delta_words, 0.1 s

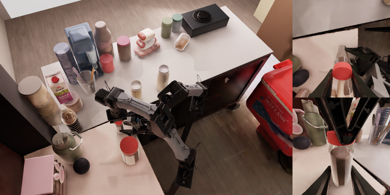R -131 1165 531, -100 2 9, 9 0 100, 46. L -143 1087 531, -1 100 -1, 96 2 27, 41. Camera 1209, 0 85 53, 100 0 0

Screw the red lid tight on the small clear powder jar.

R right 0 tipaway 0 open 1 L right 4 down 7 away 2 tipnear 1 cw 1 tipright 1 close 11
